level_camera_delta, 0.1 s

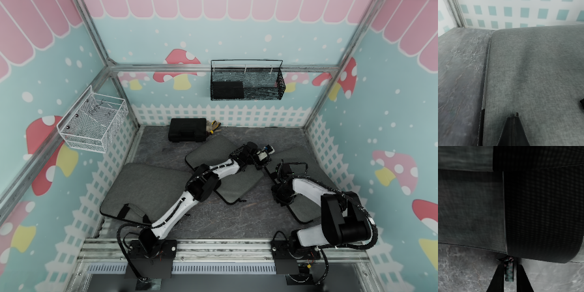R 311 879 363, -3 100 8, 34 9 -94, 9. L 304 854 589, 89 37 26, 27 3 -96, 0. Camera 896, 2 78 63, 100 -2 0

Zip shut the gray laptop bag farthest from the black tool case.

R515501451490499499498 L492529497495499507500
